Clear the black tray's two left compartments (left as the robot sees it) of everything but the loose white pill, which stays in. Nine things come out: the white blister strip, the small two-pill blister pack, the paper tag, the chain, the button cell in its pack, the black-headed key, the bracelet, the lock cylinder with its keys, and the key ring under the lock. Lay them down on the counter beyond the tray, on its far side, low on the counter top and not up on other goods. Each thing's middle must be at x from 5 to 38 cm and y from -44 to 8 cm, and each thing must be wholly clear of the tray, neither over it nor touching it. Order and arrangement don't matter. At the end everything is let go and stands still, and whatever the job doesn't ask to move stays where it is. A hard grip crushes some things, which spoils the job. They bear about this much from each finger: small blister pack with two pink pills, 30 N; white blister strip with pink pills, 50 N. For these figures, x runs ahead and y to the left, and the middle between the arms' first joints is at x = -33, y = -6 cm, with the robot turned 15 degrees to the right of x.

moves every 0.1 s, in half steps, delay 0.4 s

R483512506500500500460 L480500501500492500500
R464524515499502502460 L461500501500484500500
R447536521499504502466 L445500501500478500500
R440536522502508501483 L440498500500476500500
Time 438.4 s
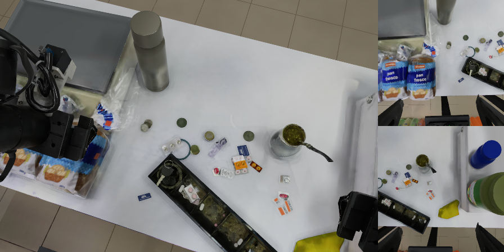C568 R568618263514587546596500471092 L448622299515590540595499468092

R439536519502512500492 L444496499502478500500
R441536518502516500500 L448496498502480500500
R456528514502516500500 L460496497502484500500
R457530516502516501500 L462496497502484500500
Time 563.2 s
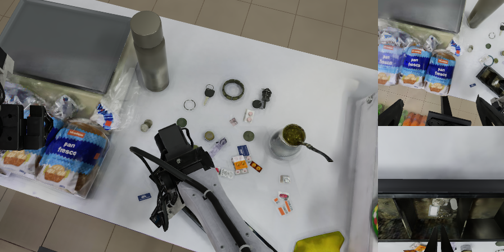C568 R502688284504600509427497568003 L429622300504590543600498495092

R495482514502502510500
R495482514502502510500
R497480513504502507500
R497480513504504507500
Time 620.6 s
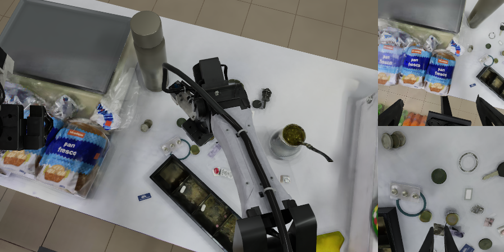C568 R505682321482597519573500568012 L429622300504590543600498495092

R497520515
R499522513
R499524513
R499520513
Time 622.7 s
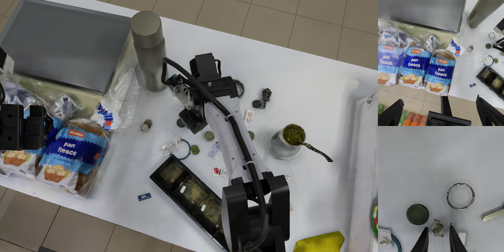C568 R503695331480596519573502568024 L429622300504590543600498495092

R500486502504498501500
R501472504507498503500
R500452502509498502500
R502432501513500501500
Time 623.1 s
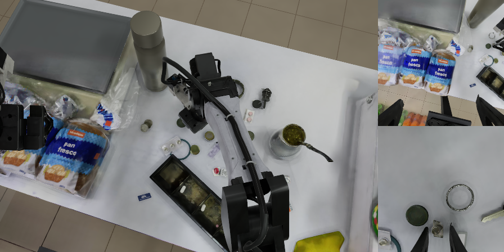C568 R503695332480596519573502569024 L429622300504590543600498495092

R505408486513500501500
R508386471511500502500
R513376452506500501500
R518378436
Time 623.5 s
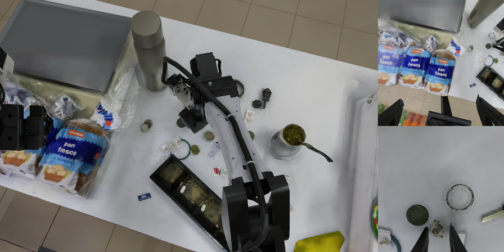C568 R503694331479596519572502569024 L429622300504590543600498495092

R522384421500500500500
R525382412496500499500
R517412441
R508446471
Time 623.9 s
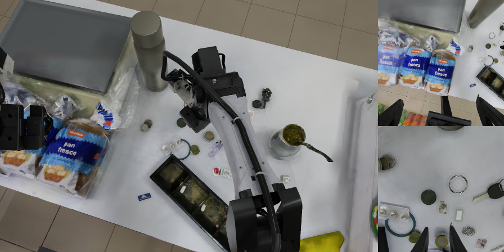C568 R504680326479596520572501569024 L429622300504590543600498495092

R503478485
R503488485
R503488485
R503488485
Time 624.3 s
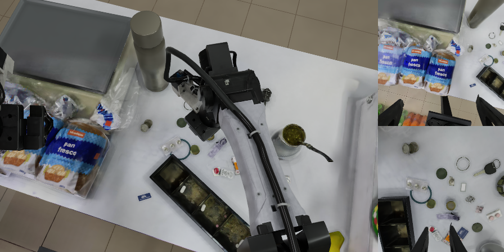C568 R507666317480596519572502569024 L429622300504590543600498495092

R503488485
R503488485
R503488485
R502484489
R503480493
R503480493
R501482496
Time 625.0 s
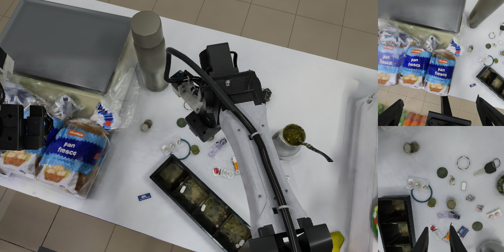C568 R507667316480596517572503569024 L429622300504590543600498495092

R501486496
R501488496
R501488496
R501488496
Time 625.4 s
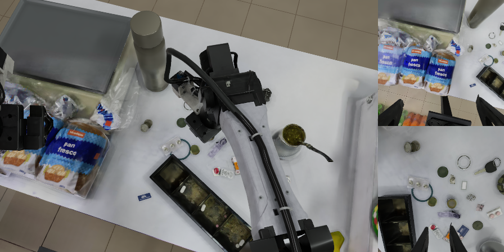C568 R507666316480596518572503569024 L429622300504590543600498495092

R501488496
R501492498
R501496498
hold
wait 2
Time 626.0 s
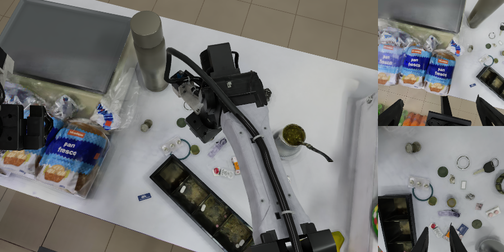C568 R507665315480596519572502569024 L429622300504590543600498495092

hold
hold
hold
hold
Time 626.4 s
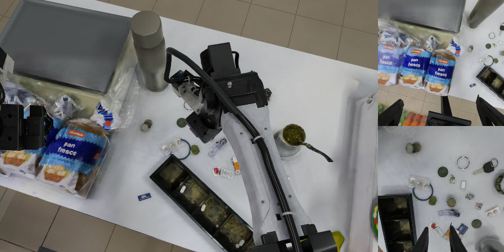C568 R507665315480596519572502569024 L429622300504590543600498495092

hold
hold
hold
hold
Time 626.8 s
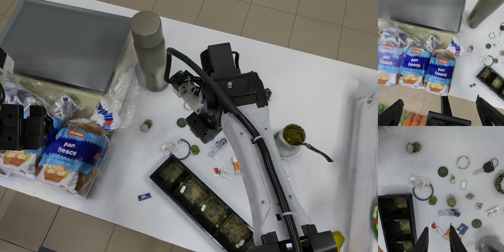C568 R507665315480596519572502569024 L429622300504590543600498495092

hold
hold
hold
hold
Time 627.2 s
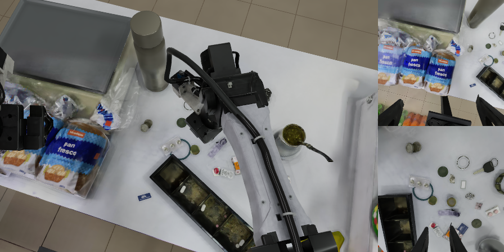C568 R507665315480596519572502569024 L429622300504590543600498495092

done
